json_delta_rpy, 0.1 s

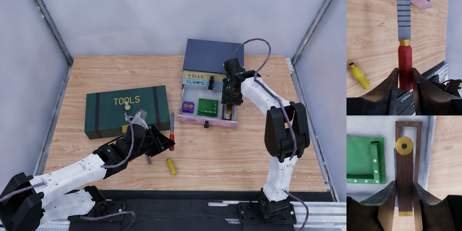R 428 -201 87, 43 -4 -90, -11 -99 -1, 23. L 212 45 147, 62 -61 -50, 0 -63 78, 19. Camera -176 13 974, 52 2 -85, 1 -100 -1

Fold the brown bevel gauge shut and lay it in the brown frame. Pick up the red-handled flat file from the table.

{"right": {"position": {"x": 0.1, "y": 0.1, "z": -1.7}, "rotation": {"roll": 0.0, "pitch": -0.2, "yaw": -0.1}, "grip": 0.00}, "left": {"grip": 0.00}}
